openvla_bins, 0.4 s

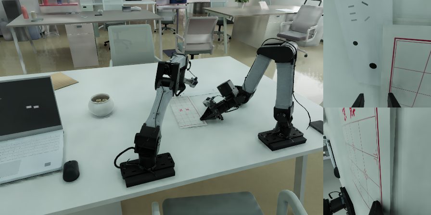R 206 57 1081, -83 52 20, 54 68 50, 0. L 89 -88 1273, -7 65 76, 19 75 -63, 31. Camera 631, 1 -85 -53

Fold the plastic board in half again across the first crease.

128 128 128 128 128 128 0 129 127 128 129 128 128 83
